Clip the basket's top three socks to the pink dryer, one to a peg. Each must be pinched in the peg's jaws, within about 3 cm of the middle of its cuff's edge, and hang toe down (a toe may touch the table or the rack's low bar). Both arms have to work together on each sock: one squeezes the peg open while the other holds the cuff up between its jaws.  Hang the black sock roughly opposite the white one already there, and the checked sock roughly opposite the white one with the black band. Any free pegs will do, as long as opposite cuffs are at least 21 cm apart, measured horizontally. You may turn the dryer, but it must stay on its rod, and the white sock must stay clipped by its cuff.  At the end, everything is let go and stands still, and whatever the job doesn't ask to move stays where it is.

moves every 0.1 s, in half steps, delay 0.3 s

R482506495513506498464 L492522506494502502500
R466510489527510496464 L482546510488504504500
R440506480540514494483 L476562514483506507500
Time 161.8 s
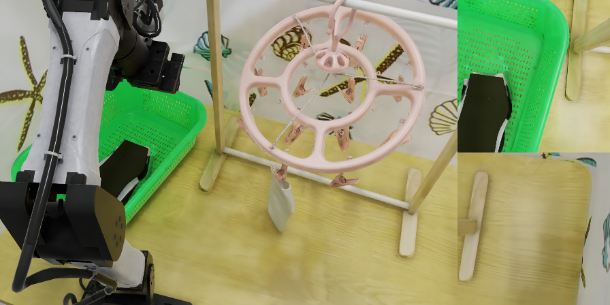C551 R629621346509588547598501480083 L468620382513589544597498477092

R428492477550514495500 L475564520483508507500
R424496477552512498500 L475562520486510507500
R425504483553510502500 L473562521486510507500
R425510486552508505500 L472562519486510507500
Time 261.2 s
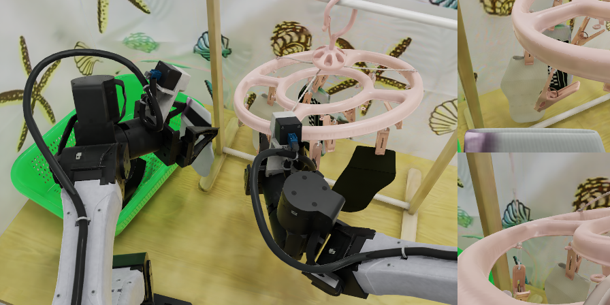C551 R518627363484498599599502516012 L492631372576528558562494422079

L561564475504548485500
L559554469504546488500
L555544464500544490500
L548534464498538494500
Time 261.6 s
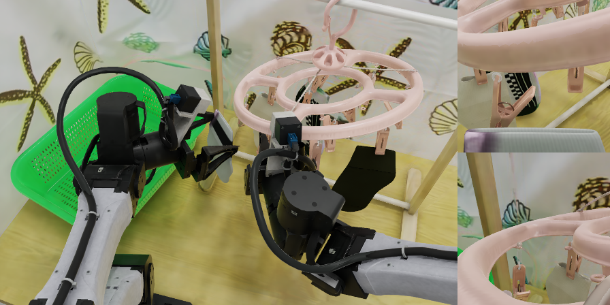C551 R518627363484498599599502516012 L503640371589516542542502409079

L531520474497526495500
L526512477498522497500
L524508479499522496500
L526508477499522496500
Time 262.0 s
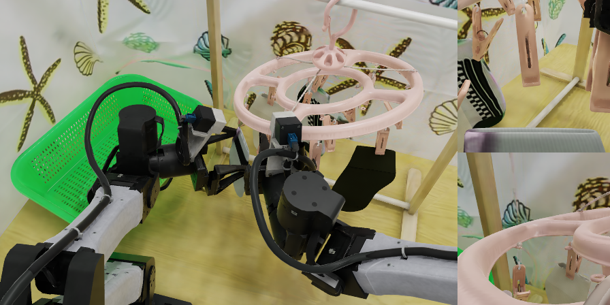C551 R518627363484498599599502516012 L510646368596513526526502403079

L522510480498520497500
L521510481498518497500
L519508482499516498500
L519508482498516497500
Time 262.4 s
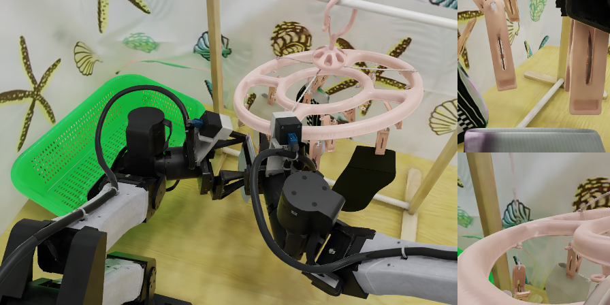C551 R518627363484498599599502516012 L514648365598511518518503402079

L517506483499516498500
L513508486496514498500
L509504489497510499500
L506502491497508499500
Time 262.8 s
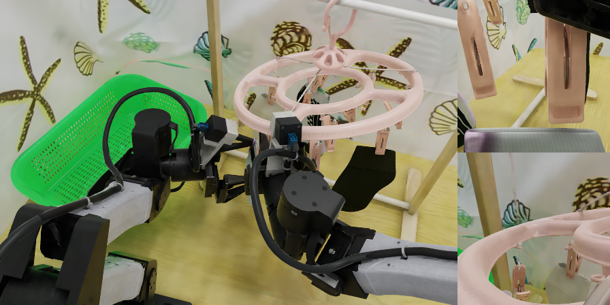C551 R518627363484498599599502516012 L516648364599510513512505401079

L504502492497508499500
L504502492497506499500
L504502492497506499500
L504500495
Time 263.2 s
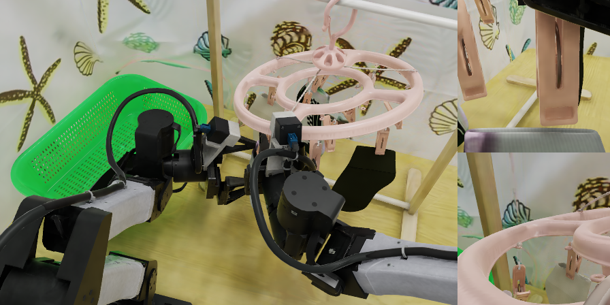C551 R518627363484498599599502516012 L517649363599510511510504401079

hold
hold
hold
hold
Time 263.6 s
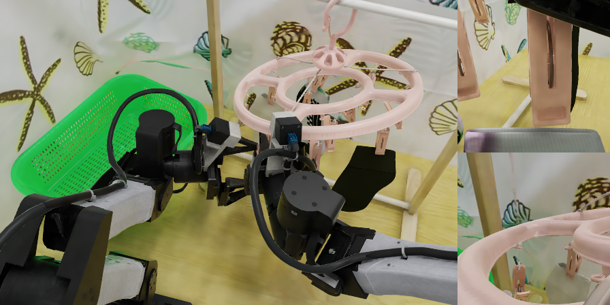C551 R518627363484497599599502516012 L517649362599510509508503400079

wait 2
L498492504
L496486505
L495482506
L497474507509500499500
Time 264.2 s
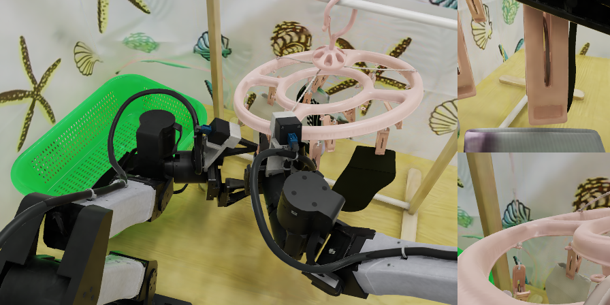C551 R518627363484497599599502516012 L517650362599510508508501400079

L497468507511500498500
L497470507511498498500
L499470506511498498500
L499470506509498499500
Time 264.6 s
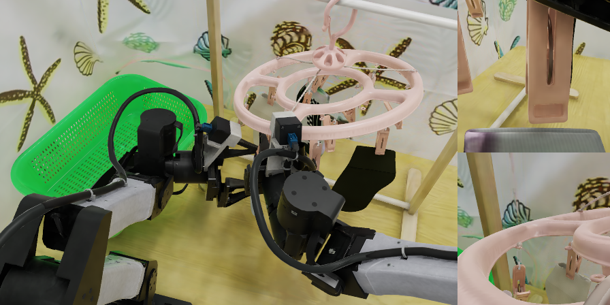C551 R518627363484497599599502516012 L517649362599511506507499400079

L500472507507498500500
L500470507509498499500
L501470509511498498500
L500472507509496499500
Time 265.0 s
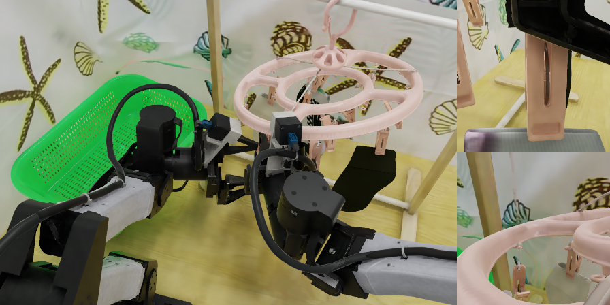C551 R518627363484497599599502516012 L517646362599510506507499400079

L502476506509496499500
L502480506509498499500
L501484509507496500500
L500484510507496500500
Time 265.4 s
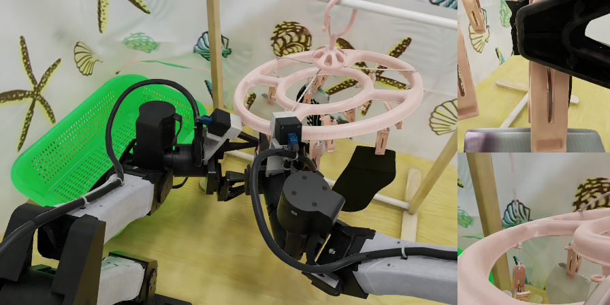C551 R518627363484497599599502516012 L518645362599510506506500400079

L500484510506496498500
L498488508506496498500
L499492506
L498496504
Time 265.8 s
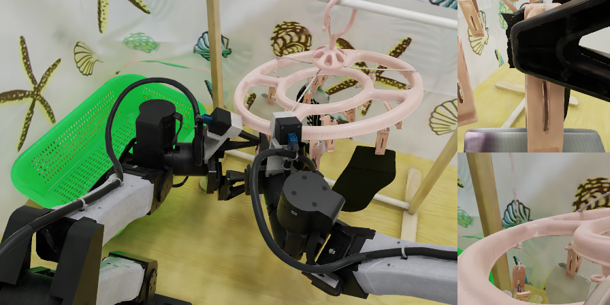C551 R518627363484497599599502516012 L518644362599510506506501400079

L498496504
hold
hold
hold
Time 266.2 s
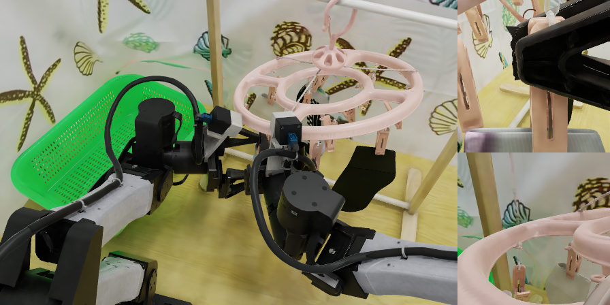C551 R518627363484497599599502516012 L518643362599509508507503400079

R500500500500500500530
R500500500500500500530
R500500500500500500515
hold
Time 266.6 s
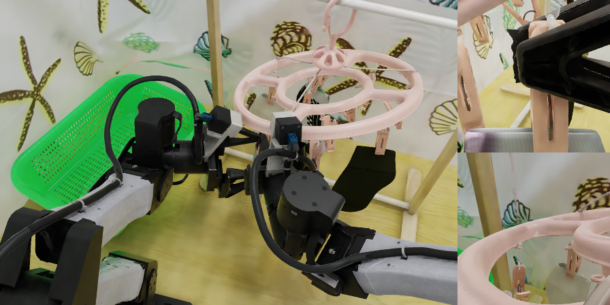C551 R518627363484497599599502516025 L518643362599509508507503400079

hold
hold
R505502472 L502500499500500500514
R510502447 L502500499500500500510
